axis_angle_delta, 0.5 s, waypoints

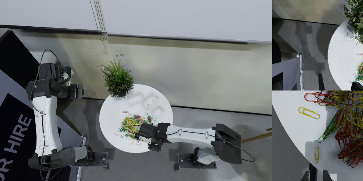R 82 -61 47, 1 9 -100, 98 -20 -1, 18. L 271 352 306, 47 -1 -88, 1 -100 2, 92. Camera -106 18 924, 53 3 -84, 2 -100 -2

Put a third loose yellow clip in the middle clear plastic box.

right position: -0.2 -0.4 -2.2; rotation: -0.99 0.14 -0.01 1.7; gripper: 2.7
left position: 0.0 0.0 0.0; rotation: 0.15 -0.99 -0.02 0.1
